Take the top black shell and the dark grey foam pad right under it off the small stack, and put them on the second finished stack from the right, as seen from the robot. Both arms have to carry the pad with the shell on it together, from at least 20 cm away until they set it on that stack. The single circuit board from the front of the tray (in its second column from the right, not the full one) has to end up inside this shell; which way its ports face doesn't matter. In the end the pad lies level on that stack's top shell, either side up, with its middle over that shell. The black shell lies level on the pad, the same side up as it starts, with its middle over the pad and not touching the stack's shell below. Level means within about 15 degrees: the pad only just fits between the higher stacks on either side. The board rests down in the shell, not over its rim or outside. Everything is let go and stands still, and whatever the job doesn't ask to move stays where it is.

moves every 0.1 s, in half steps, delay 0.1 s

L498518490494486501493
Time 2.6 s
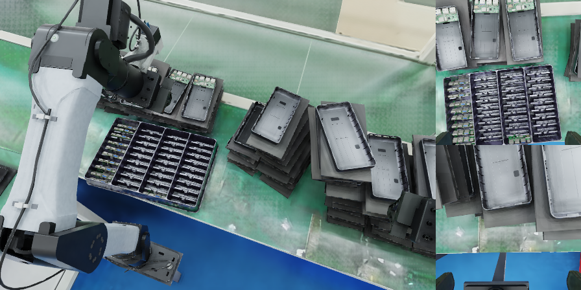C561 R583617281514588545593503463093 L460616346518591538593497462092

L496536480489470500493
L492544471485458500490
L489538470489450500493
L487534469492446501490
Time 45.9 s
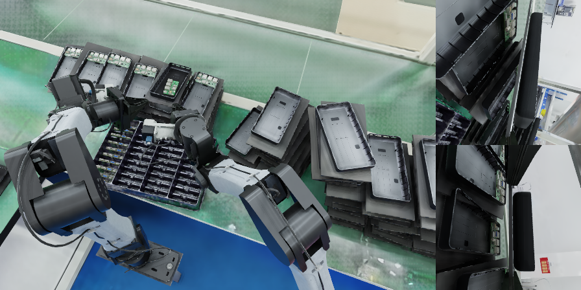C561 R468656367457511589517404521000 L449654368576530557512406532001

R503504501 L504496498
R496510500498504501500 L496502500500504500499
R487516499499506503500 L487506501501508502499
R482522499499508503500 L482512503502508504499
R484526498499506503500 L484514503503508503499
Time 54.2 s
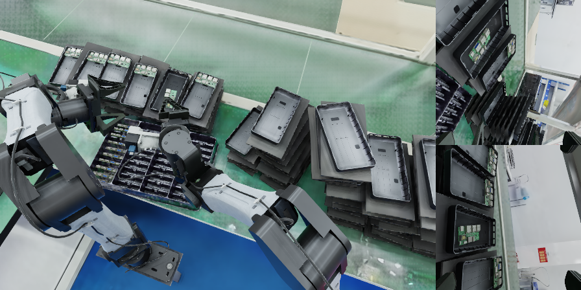C561 R465646354463511592520404520090 L439641358580530553516406530089

hold
hold
hold
hold
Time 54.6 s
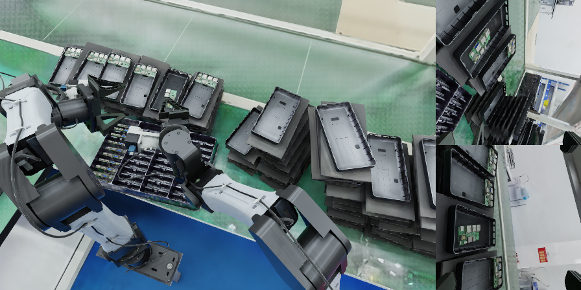C561 R465646354463511592520404520090 L439641358580530553516406530089

done
